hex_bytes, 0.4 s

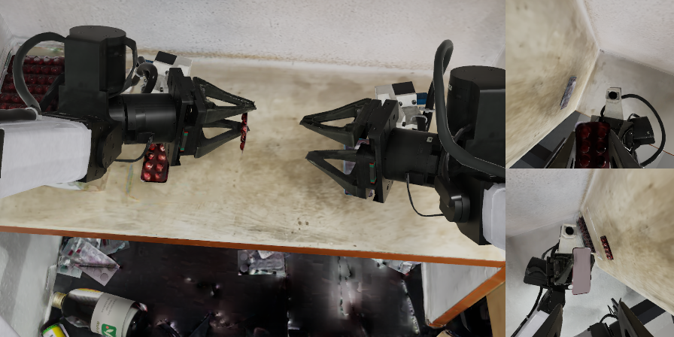R 69 585 313, -88 33 36, 19 91 -36, 50. L -17 603 355, 92 32 22, 23 -91 35, 29. Camera 700, 0 90 43, 100 1 0

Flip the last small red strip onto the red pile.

8658537314D086A66973387E72A6DFB448809DEFFF
